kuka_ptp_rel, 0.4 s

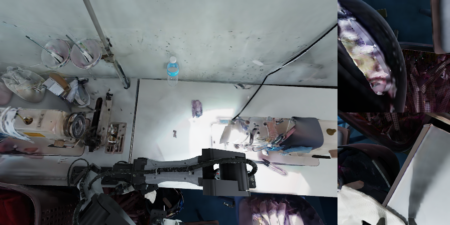R joints 89 112 72 -49 -10 -24, -21 64 10, -16 3 -99, 91 40 -14, 22. L joints -125 127 61 -28 -6 -28, -165 19 -116, 14 0 -99, -98 13 -13, 6. Camera -21 -18 782, 38 0 -93, 2 -100 1

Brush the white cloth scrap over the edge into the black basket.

R: PTP_REL {A1 6.13, A2 -2.14, A3 -1.81, A4 -0.35, A5 0.28, A6 6.07}
L: GRIP(0.0)
